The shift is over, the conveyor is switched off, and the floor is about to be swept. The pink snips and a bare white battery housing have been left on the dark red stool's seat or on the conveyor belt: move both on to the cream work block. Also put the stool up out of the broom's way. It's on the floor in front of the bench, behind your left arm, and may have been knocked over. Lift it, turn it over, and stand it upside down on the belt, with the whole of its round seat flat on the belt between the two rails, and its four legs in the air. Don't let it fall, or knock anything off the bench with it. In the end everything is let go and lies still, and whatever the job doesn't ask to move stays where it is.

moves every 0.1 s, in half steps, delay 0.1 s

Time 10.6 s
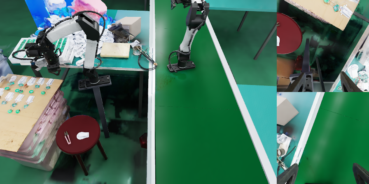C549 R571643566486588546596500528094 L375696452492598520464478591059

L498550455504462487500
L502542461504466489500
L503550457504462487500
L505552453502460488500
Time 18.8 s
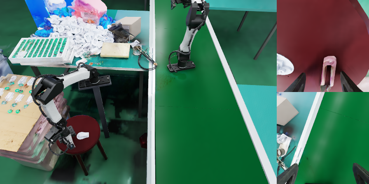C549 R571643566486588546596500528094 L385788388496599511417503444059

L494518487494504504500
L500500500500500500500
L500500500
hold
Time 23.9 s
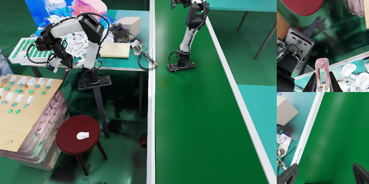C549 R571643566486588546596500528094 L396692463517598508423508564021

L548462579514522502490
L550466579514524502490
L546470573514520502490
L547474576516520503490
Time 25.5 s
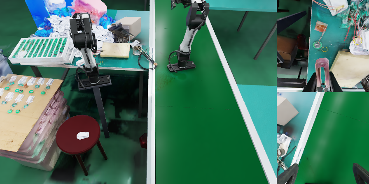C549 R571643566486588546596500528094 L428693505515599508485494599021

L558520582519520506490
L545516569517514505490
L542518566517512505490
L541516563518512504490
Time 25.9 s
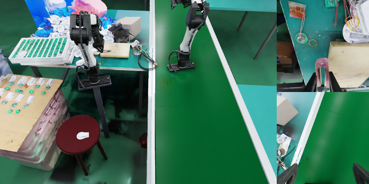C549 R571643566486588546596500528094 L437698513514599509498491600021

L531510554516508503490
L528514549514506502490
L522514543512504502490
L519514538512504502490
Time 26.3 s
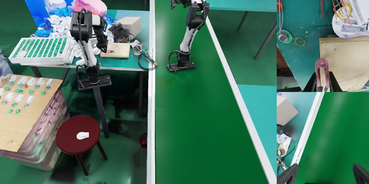C549 R571643566486588546596500528094 L442703519512599512505488599021

L517514533511502499490
L512512527509500499490
L510516522507498498490
L509516518
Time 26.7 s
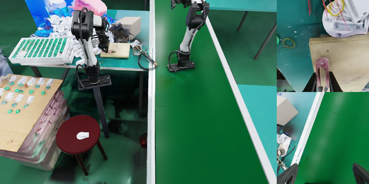C549 R571643566486588546596500528094 L444705522512598514506486599021

L508512515
L510510516
L510512516
L508510513
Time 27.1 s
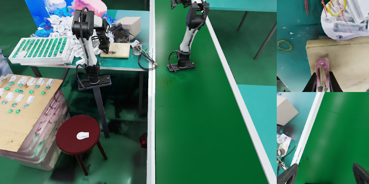C549 R571643566486588546596500528094 L444708522512598514505486599021

L506506513
L507506511
L507506511
L507506511
L507506511
L507506511
L507506511
L507506511
L507506511
L507506511
L507506511504500499524
L507506511504500499524
L507504511504500499521
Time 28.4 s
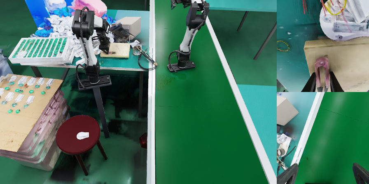C549 R571643566486588546596500528094 L444708524512598515505484599034

L505506497
L506506496
L506506496
L506506496
L506506496
L504502493
L504498493
L500486487
L497472482
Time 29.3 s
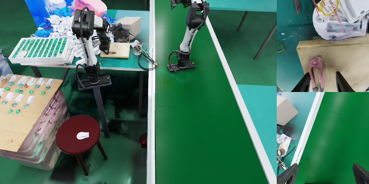C549 R571643566486588546596500528094 L444708525511598517505482598044

L491458476497498497531
L483444469497494497531
L472436468502488494517
L461434471504480493500
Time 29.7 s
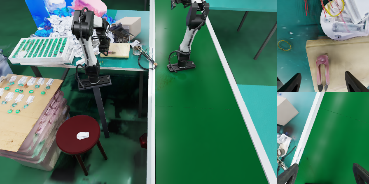C549 R571643566486588546596500528094 L443706522511598515504484599075

L454438466505472491500
L452446459503470490500
L446450451501464490500
L443456442500462487500
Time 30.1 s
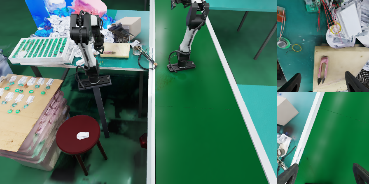C549 R571643566486588546596500528094 L434699520509597522489479597075

L442462433498458487500
L443464429499456485500
L468472443498470487500
L470472442500468487500
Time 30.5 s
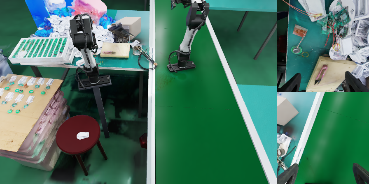C549 R571643566486588546596500528094 L422694513505597525466478591075

L469472440500464485500
L475476448502470488500
L474474443502466488500
L473476439502464486500
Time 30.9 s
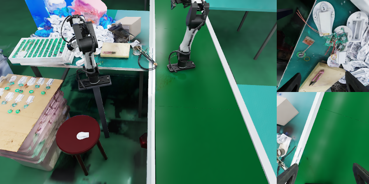C549 R571643566486588546596500528094 L414691506502596527449478583075

L462474429502452486500
L463474425504452487500
L471476428504454487500
L473478428504454487500
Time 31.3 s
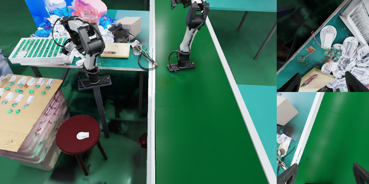C549 R571643566486588546596500528094 L403689497497596527427479566075

L478480430506456489500
L480480433507456490500
L481482435509458492500
L481486435509458492500
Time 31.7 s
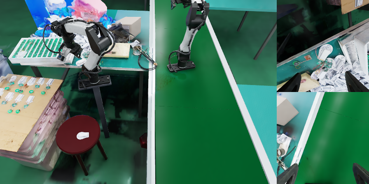C549 R571643566486588546596500528094 L395688485492596526410482540075

L480490437509460492500
L480494437510460495500
L480504439510460495500
L479512441511460493500
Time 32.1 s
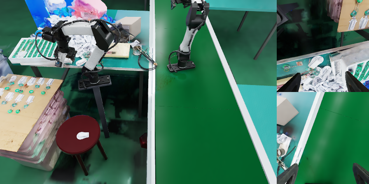C549 R571643566486588546596500528094 L388688473486596524402483511075

L476524444513462494500
L467528445513462498500
L473518466511476504500
L471518467511478506500
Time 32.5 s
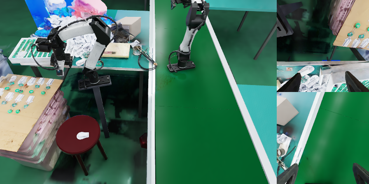C549 R571643566486588546596500528094 L384693461486597521402489484075

L466522462510474507500
L469524461511474506500
L470530457511474506500
L468532454512472508500
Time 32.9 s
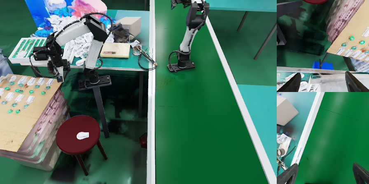C549 R571643566486588546596500528094 L380699453484597520406491468075

L470532455510472507500
L473536453510470507500
L474538452510470507500
L476540450510468507500
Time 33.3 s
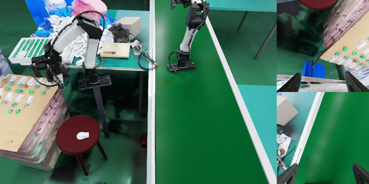C549 R571643566486588546596500528094 L378707444482596520412493452075

L482544450510468507500
L485546449510466509500
L487548448510466509500
L494550448508466509500
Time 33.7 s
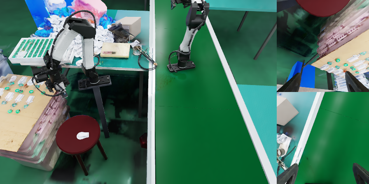C549 R571643566486588546596500528094 L378718434480596519424497435075

L496552446508466509500
L499552445506464508500
L503554446506464508500
L504554447505464510500
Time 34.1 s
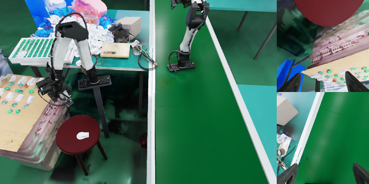C549 R571643566486588546596500528094 L380727426479596517436499423075

L509554446503464509500
L511556447503464509500
L513554447501464509500
L515556446501464509500
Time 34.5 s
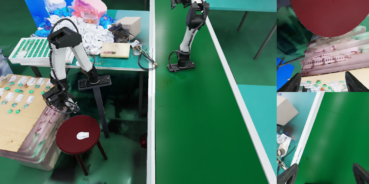C549 R571643566486588546596500528094 L385738419477596514452502412075

L506534462499476510500
L508534461499476510500
L513540458499472510500
L525556454502466507500
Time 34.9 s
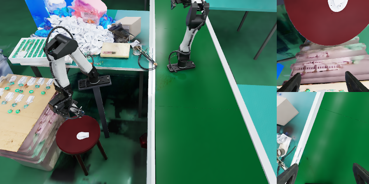C549 R571643566486588546596500528094 L389747412474596510466501406075

L515538467502474507500
L512534462498476508500
L514538450493472508500
L525550449496468507500
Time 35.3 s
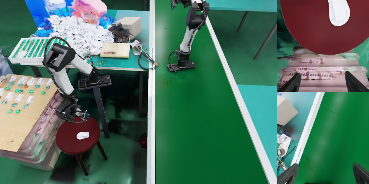C549 R571643566486588546596500528094 L394755408474596508480502402075

L530554447496466505500
L521546440494470506500
L516538436489472507500
L508526448492480506500
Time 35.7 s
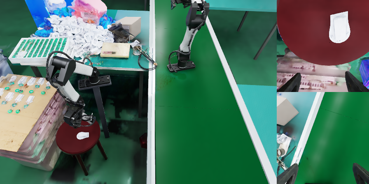C549 R571643566486588546596500528094 L400765405473596504496504400075

L507520458492482506500
L506518462494486504500
L509518465494486504500
L508516469497488503500
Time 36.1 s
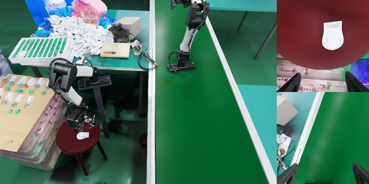C549 R571643566486588546596500528094 L402769401472596500505501400075

L507512471497488503500
L506510475497490503500
L506510475497490503500
L507512477497490503500
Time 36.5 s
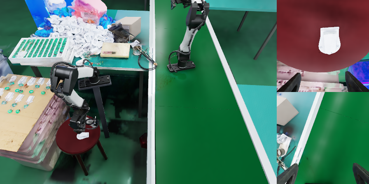C549 R571643566486588546596500528094 L404771399472596497509500400075

L507510477499490504500
L505506478499492502500
L500502479
L497500482
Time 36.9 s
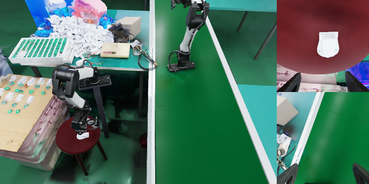C549 R571643566486588546596500528094 L405773398472596496513500401075

L499500485
L500500487
L500500487
L499500491
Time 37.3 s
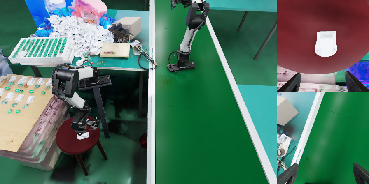C549 R571643566486588546596500528094 L405773397471596495513499401075

hold
L502500507
L501500509
L500500506
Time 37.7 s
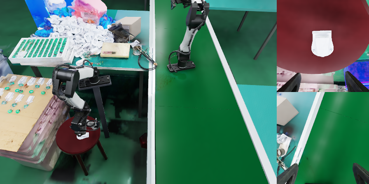C549 R571643566486588546596500528094 L405773396471596495514499401075

L499500504
hold
hold
hold
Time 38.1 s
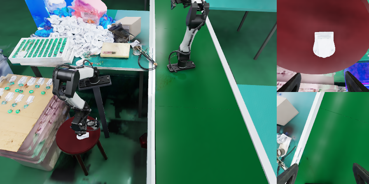C549 R571643566486588546596500528094 L405773396472596496514500401075

L502504501
L504510499
L508514501
L507512498
L506510496
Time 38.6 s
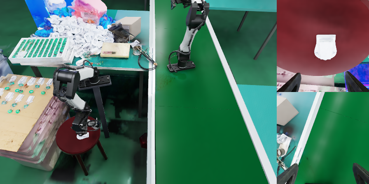C549 R571643566486588546596500528094 L406775397472596497516501401075

L505510491493504502500
L507512490493504502500
L506510489493506502500
L504510487491506503500
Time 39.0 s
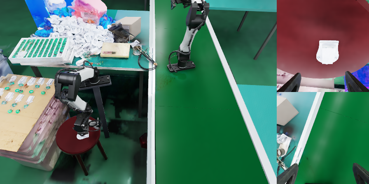C549 R571643566486588546596500528094 L408777398472596498517503402075

L503510484491506503500
L504512487491506503500
L502508486491506503500
L502508486491508503500
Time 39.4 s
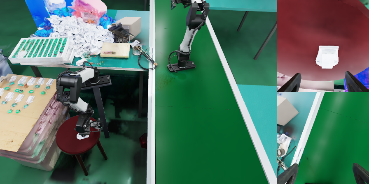C549 R571643566486588546596500528094 L409779398472596498517503402075

L502510486491508503500
L504512487491506503500
L502508488492506504500
L500508487492506504500
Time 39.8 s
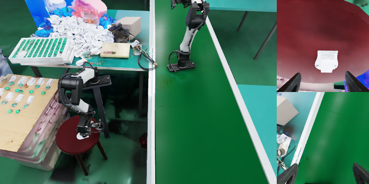C549 R571643566486588546596500528094 L410781398473596498517503401075

L496510486492506504500
L495512488492506504500
L497514491492506504500
L495514490492506504500
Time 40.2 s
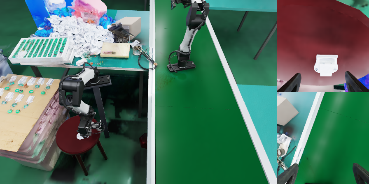C549 R571643566486588546596500528094 L411783398473596498517503401075

L495512488491506503500
L494512486491506503500
L494514487491506503500
L494514486492506504500
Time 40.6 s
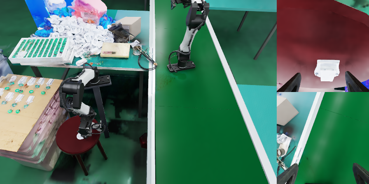C549 R571643566486588546596500528094 L411785398473596498517503401075

L494514487492506504500
L494514487492506504500
L495512490492506504500
L494512492492506504500
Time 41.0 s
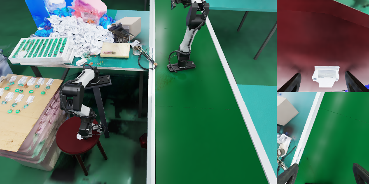C549 R571643566486588546596500528094 L411788397472596498517502401075

L500500500500500500500
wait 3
L500496500
L500490500
L500490500
L500490500
L499492497
L499492497
L499490497
L499490497
L499492496
L500492494
L500492494
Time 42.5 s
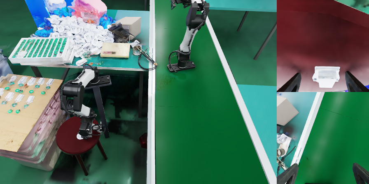C549 R571643566486588546596500528094 L411788398472596498517503401075

L498492493
L499494496
hold
hold
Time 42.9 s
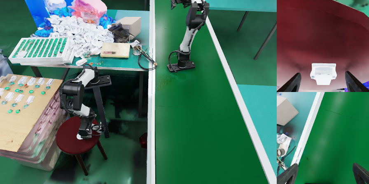C549 R571643566486588546596500528094 L411787396472596497517502401075

hold
hold
hold
hold
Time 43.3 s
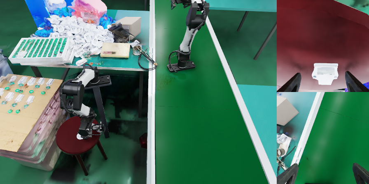C549 R571643566486588546596500528094 L411786397472596498517502401075

L501502498498500499460
L499502497498500499460
L499502497497500501460
L499500496497500501464
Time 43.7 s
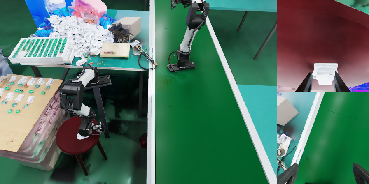C549 R571643566486588546596500528094 L411786397472596497517502401032

L501500498499500502473
L501502498500500500475
L500502500500500500476
L501502498500500500476
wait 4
L501488498
L501474498
L495442503502506501490
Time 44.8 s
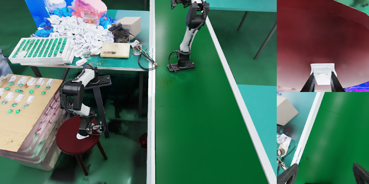C549 R571643566486588546596500528094 L411786397472596497517502401026

L489414509504510499490
L477398526509522499490
L468396542513534498490
L460402567520546498490
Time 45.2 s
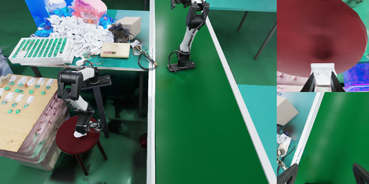C549 R571643566486588546596500528094 L409773394472596495513499401026

L459406581525550495490
L461406590527552496490
L463406597529554495490
L466402598527554494490
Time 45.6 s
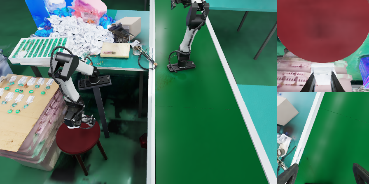C549 R571643566486588546596500528094 L399756402474596507485503401026

L468400601527556494490
L472396600527556496490
L475394599525554495490
L474390595524554497490
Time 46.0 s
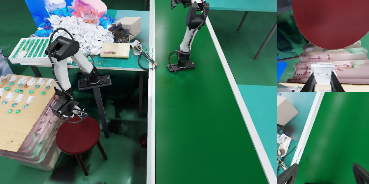C549 R571643566486588546596500528094 L393741413480596520458510410026

L473388592522554497490
L478386594520554498490
L483386598520554496490
L490386602520552496490
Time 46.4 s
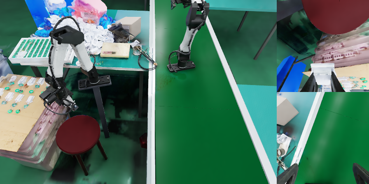C549 R571643566486588546596500528094 L387727423486595527436512424026

L494386603520552496490
L504390606518552497490
L510390606516552497490
L518394607516552497490
